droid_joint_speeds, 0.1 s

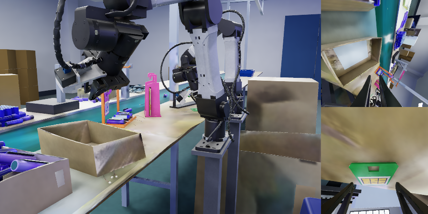R joints -14 93 49 -59 14 -43, 181 -308 23, -28 -18 -94, 51 -86 1, 86. L joints 71 106 92 -74 46 -8, 230 513 179, 68 -22 -70, 69 -12 71, 19. Camera -165 1025 258, 39 -90 -18, -92 -39 0

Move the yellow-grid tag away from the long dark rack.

[0.01, -0.03, -0.01, -0.01, 0.00, 0.01, 0.06, 0.00, -0.03, -0.02, 0.01, 0.00, -0.01, 0.79]
